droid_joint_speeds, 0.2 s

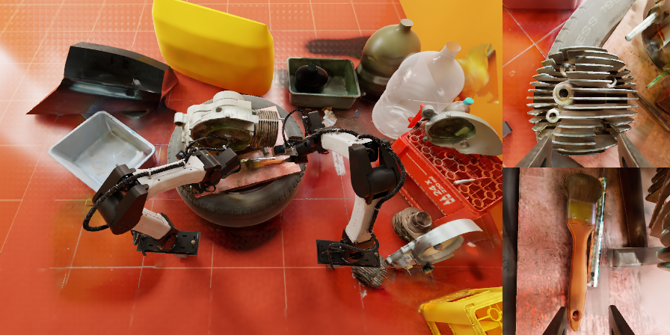R joints 20 111 67 -27 -34 -84, 347 -81 267, 7 62 -78, 92 26 28, 35. L joints -44 82 48 -56 -33 -101, 224 224 304, 38 40 -84, 82 -57 10, 56. Camera -177 8 1176, 46 3 -89, 7 -100 0

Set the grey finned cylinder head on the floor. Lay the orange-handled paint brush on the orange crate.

[0.00, 0.00, 0.01, -0.01, 0.00, 0.01, 0.61, 0.00, 0.00, 0.00, 0.00, 0.00, 0.00, 0.40]
